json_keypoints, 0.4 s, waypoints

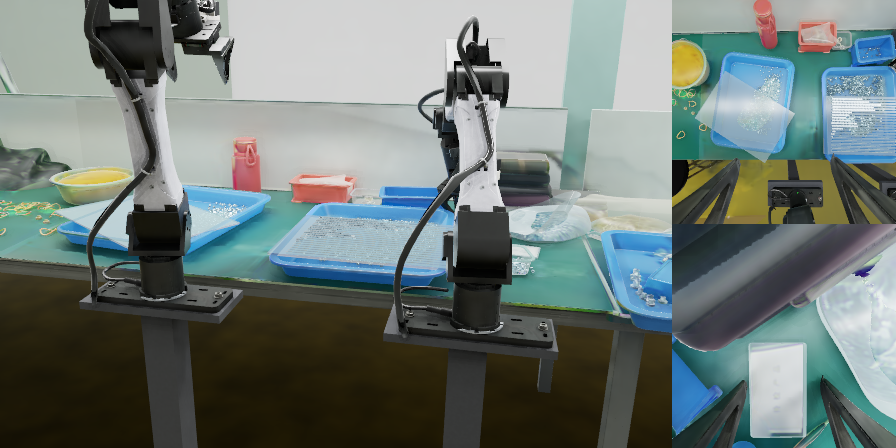R 522 -210 15, 34 -22 -91, -54 -84 0, 74. L 270 274 324, 47 1 -88, -1 -100 -1, 92. Camera -807 -226 418, 93 22 -30, 23 -97 0
{"right": {"points": [481.6, -183.8, 124.3, 547.9, -170.6, 14.6, 496.8, -249.7, 14.5]}, "left": {"points": [213.3, 273.3, 429.7, 269.9, 218.4, 323.4, 270.7, 330.1, 324.8]}}

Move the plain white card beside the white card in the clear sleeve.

{"right": {"points": [483.9, -181.8, 116.6, 549.5, -168.3, 6.3, 498.6, -248.0, 6.8]}, "left": {"points": [213.3, 273.3, 429.9, 269.9, 218.3, 323.6, 270.7, 330.1, 325.0]}}
